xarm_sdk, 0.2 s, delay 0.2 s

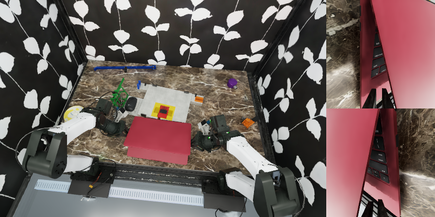R 163 -139 81, 8 69 -72, -11 -71 -70, 7. L 190 163 74, 5 -68 -73, -5 -73 68, 7. Camera -175 -28 909, 54 4 -84, 9 -100 2
right.set_servo_cartesian([163.4, -138.8, 80.8, -135.8, 1.0, -7.6])
right.set_gripper_position(59)
left.set_servo_cartesian([189.5, 162.5, 73.7, 137.2, -3.9, 0.1])
left.set_gripper_position(59)

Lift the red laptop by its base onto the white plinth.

right.set_servo_cartesian([162.9, -136.1, 83.4, -134.8, 0.8, -6.8])
left.set_servo_cartesian([190.9, 158.7, 78.1, 135.4, -4.9, -0.3])
left.set_gripper_position(64)
